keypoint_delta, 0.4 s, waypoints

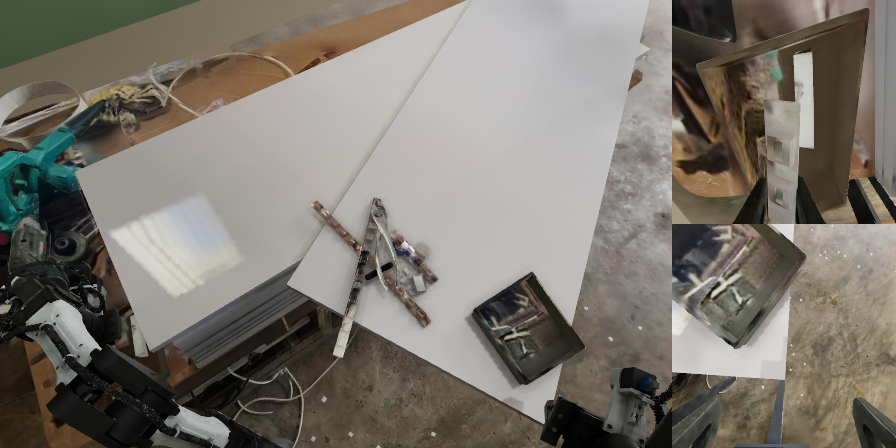R 376 649 27, 19 87 44, 90 2 -43, 94. L -503 853 200, -8 100 4, 94 7 34, 20. Camera 970, 0 86 50, 100 0 0

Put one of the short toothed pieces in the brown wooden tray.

L497546494472498501496497507
